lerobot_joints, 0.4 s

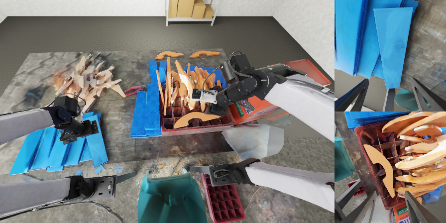R joints 14 81 65 -58 -8 -62, 283 -211 263, 22 21 -95, 95 -25 17, 61. L joints 9 93 42 -37 -9 -12, 234 382 118, 1 17 -98, 36 -92 -16, 92. Camera 66 5 690, 43 -7 -90, -9 -100 4
{"right_j1.pos": 13.7, "right_j2.pos": 80.9, "right_j3.pos": 64.9, "right_j4.pos": -57.7, "right_j5.pos": -7.7, "right_j6.pos": -61.7, "right_grip.pos": 67, "left_j1.pos": 9.2, "left_j2.pos": 92.8, "left_j3.pos": 42.1, "left_j4.pos": -36.5, "left_j5.pos": -9.1, "left_j6.pos": -11.9, "left_grip.pos": 100}

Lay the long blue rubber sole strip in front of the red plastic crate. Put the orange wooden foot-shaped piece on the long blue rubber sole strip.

{"right_j1.pos": 18.0, "right_j2.pos": 88.5, "right_j3.pos": 62.4, "right_j4.pos": -50.6, "right_j5.pos": -8.7, "right_j6.pos": -78.1, "right_grip.pos": 66, "left_j1.pos": 8.6, "left_j2.pos": 94.2, "left_j3.pos": 41.5, "left_j4.pos": -35.2, "left_j5.pos": -10.6, "left_j6.pos": -13.8, "left_grip.pos": 100}
